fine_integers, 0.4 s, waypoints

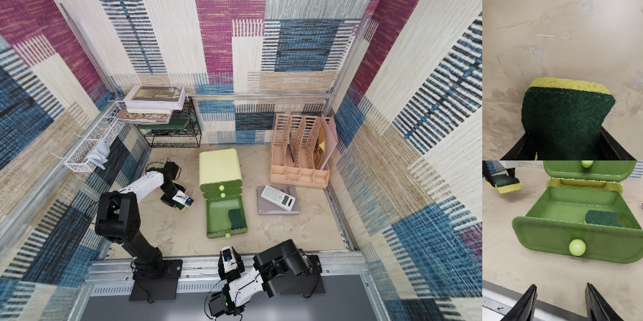R 51 5 52, 90 27 -34, 29 -96 1, 46. L 299 268 59, -1 -2 -100, -89 46 0, 57. Camera -123 -54 893, 63 -2 -77, -3 -100 0
5061,463,5179,-24198,-3740,-16970,4586,29861,26837,5859,16276,-26672,145,5713

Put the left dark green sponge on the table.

5069,451,5185,-24203,-3754,-16983,4566,30561,27467,3680,17046,-26651,183,5214
